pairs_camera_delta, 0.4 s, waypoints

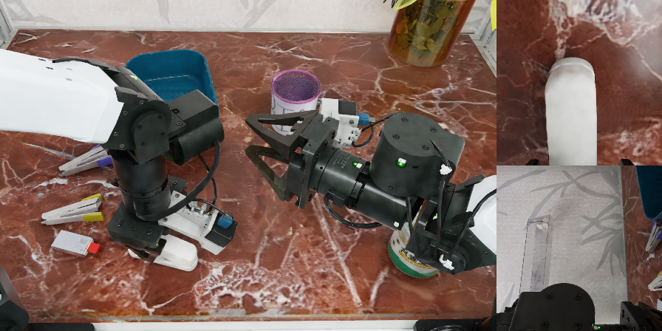R 11 -34 517, -84 -41 36, 0 66 75, 50. L -130 106 593, -5 67 74, -27 71 -65, 49. Camera 571, 2 -65 -76

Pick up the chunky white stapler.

R: position x=+0 y=+0 z=+0 grip=-1 | L: position x=+5 y=+8 z=+12 rotation rx=+0.8 ry=+0.4 rz=-1.6 grip=+1
